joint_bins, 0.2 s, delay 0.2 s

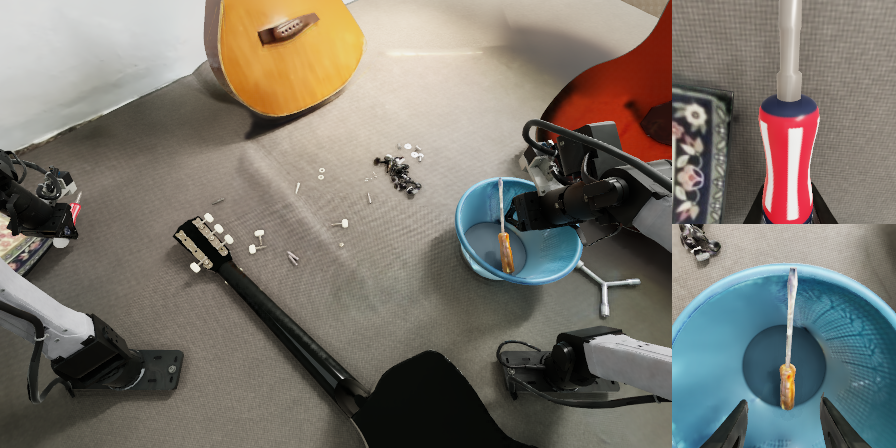R joints 10 68 52 -52 -1 1, 260 -348 149, 39 9 -92, 18 -98 -2, 50. L joints 37 108 71 -50 1 39, 277 610 43, 5 3 -100, -2 -100 -3, 25. Camera -87 -4 734, 49 2 -87, 1 -100 -2

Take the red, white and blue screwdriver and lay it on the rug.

128 128 128 128 128 128 140 128 128 129 127 128 128 0
